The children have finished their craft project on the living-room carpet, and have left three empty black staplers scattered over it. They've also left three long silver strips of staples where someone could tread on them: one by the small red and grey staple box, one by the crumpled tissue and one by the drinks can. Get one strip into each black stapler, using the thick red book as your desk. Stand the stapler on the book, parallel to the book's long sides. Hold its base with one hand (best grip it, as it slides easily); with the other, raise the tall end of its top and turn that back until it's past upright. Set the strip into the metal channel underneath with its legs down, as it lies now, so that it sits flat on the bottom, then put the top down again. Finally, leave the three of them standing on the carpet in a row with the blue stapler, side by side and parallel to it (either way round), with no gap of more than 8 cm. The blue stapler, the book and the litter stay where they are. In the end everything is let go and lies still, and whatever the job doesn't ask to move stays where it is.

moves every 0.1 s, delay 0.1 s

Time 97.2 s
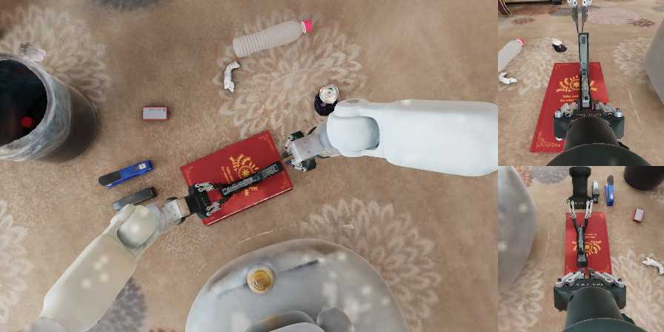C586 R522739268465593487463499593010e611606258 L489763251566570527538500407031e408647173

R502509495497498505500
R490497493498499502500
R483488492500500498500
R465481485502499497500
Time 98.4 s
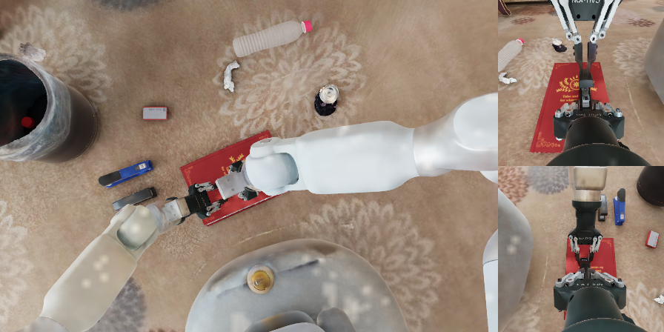C586 R489745252473596489460499592010e584619264 L489763251566570527538500407031e408647173

R494516499501501498500e477500503
R499511502
R499508501
R500505500
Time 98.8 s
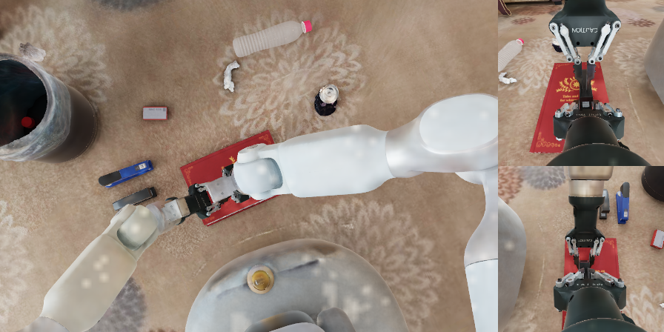C586 R486750251476596490461499592010e576621264 L489763251566570527538500407031e408647173

R501503499e494497502
R501502499e494496502
R502502500
R502502499
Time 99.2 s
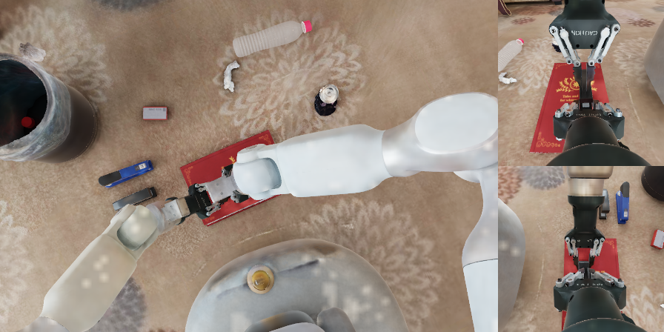C586 R486751251475596490461499592010e575620264 L489763251566570527538500407031e408647173

R502502499
R502502499
R501502499
R502495500
R503489500
R505473502 L500493500
R506460503e509464511 L499485500
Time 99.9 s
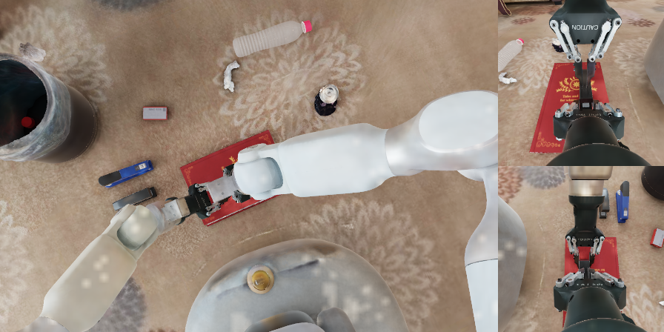C586 R488748251477597490461500592010e576617265 L488763251565571527538500408031e407646172

R520457509499500501509e521456510 L492476495
R535462515500499502509 L486471489
R551473519499500502517 L468481477500500500490
R554478519499500502513 L457490469
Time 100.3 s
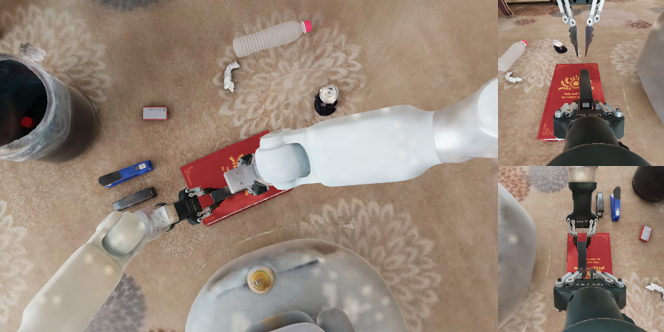C586 R499733256475596490462500592020e587603267 L482755247565571527538500408031e401640167

R552483520499500502517 L447498462500500501490
R545484517499500502511 L446500459e486482465
R537487514500501501512 L446499459e489483466
R529489511500501501507 L444499462499500501490
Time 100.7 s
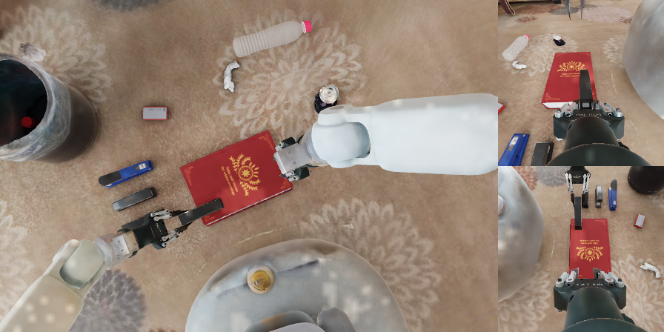C586 R519727264473596489462500592039e605593263 L460754231565572526538500407031e393631154

R519491506499500501506 L441500463
R512494505 L443500462
R504496503 L449507465
R501498501 L455513469499499502490
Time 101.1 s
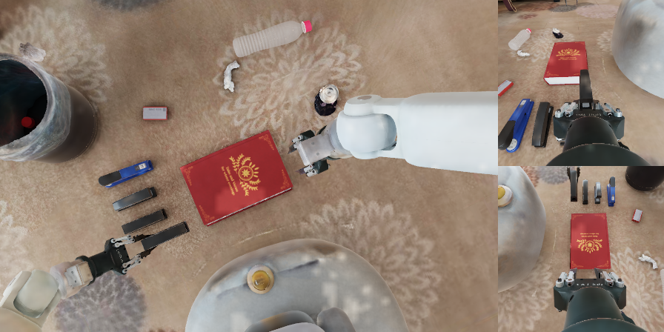C586 R527724266472595488462500593046e612589260 L437753216564572526537500407031e390625145

L472526480e508517497
L484536489e515531505
L497538498
L496537500
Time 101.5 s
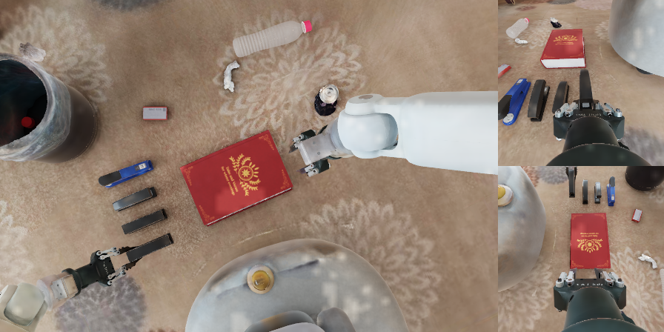C586 R527724267472595488462500593046e612589260 L427764209563573526538500407031e393631145

L496528500
L498519499
L498511498
L500507499
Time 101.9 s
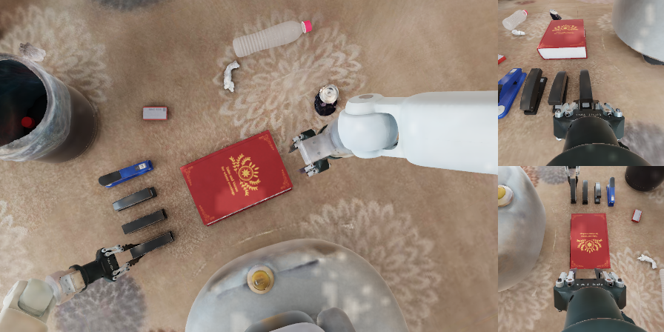C586 R527724267472595488462500593046e612589260 L426774209563573526538500408031e398639149

L501503499e505507498
Le504505497
hold
hold
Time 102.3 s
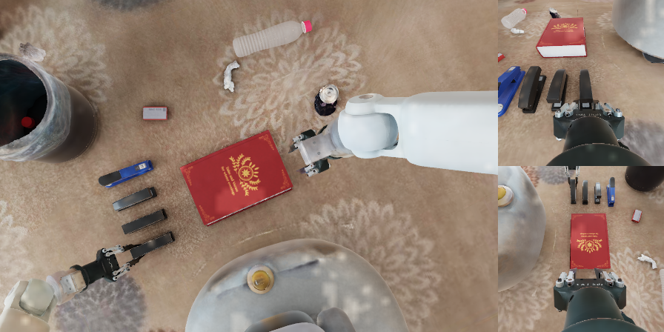C586 R527724267472595488462500593046e612589260 L426775209563573526538500408031e400641149

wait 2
L501500500500501499515
L501500500500501499515
L498500502500499500513
L498500501500499501505
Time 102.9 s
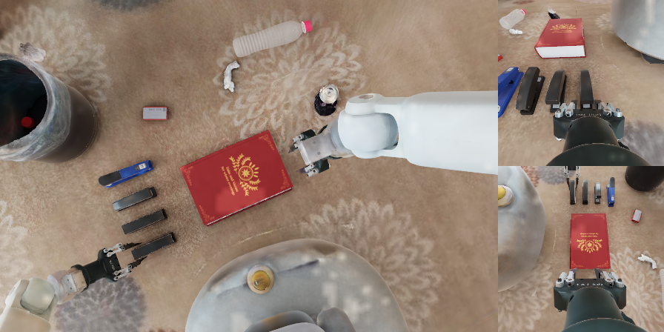C586 R527724267472595488462500593046e612589260 L426776209563573525538500407042e400642149

hold
hold
hold
L498494499
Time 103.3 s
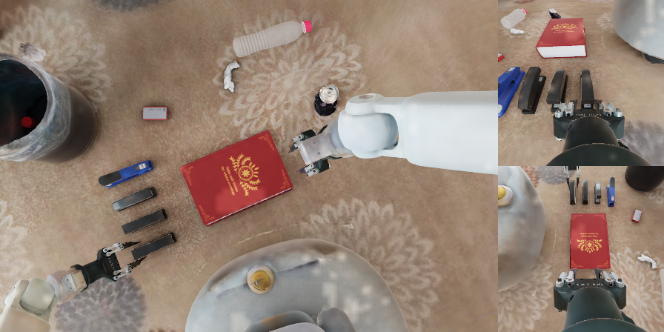C586 R527724267472595488462500593046e612589260 L426775209563573526538500407044e399641149

L497487499
L493472498
L493460497
L490453497
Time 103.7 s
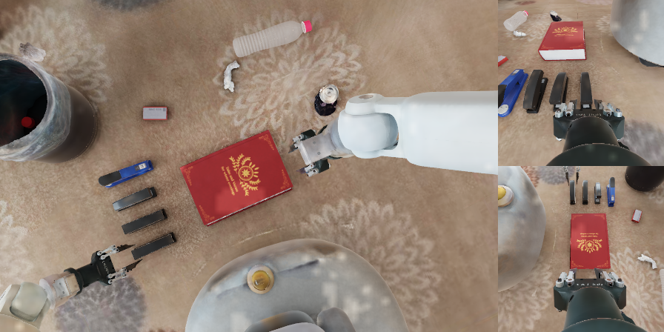C586 R527724267472595488462500593046e612589260 L423768207562574525538499408044e396635145

L491451498e486466476
L490458498e491472479
L490466496
L494478496
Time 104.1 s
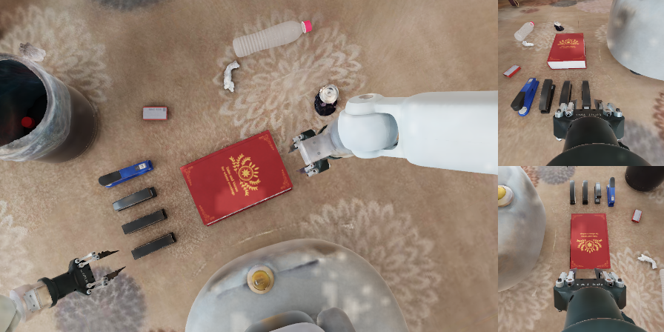C586 R527724267472595488462500593046e612589260 L418750206563574526538500408044e390622137

L495486498
L499493500
L499497501
hold
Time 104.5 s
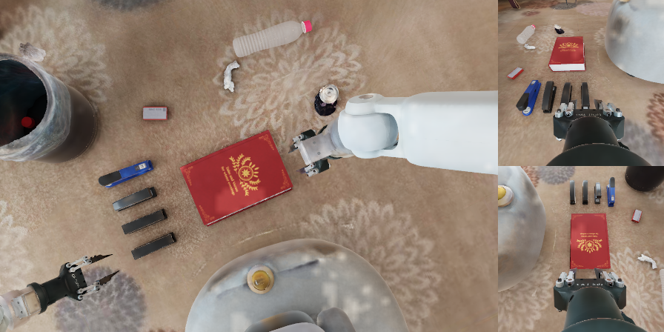C586 R527724267472595488462500593046e612589260 L416745205563573526538500408044e389617134

hold
hold
hold
hold
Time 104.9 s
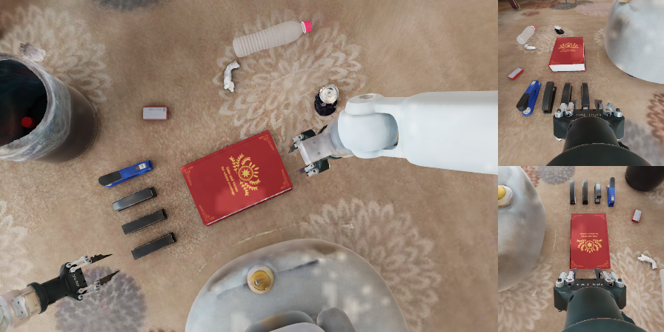C586 R527724267472595488462500593046e612589260 L416745205563573526538500407044e389617134

hold
hold
hold
hold
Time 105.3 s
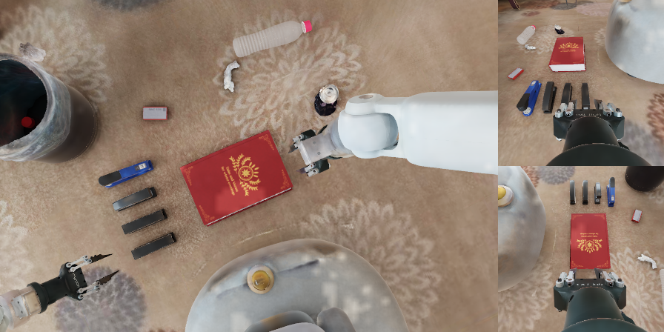C586 R527724267472595488462500593046e612589260 L416745205563573526538500408044e389617134

hold
hold
hold
hold
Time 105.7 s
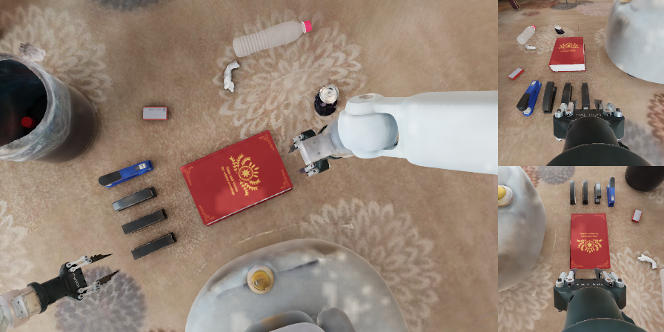C586 R527724267472595488462500593046e612589260 L416745205563573526538500408044e389617134

done
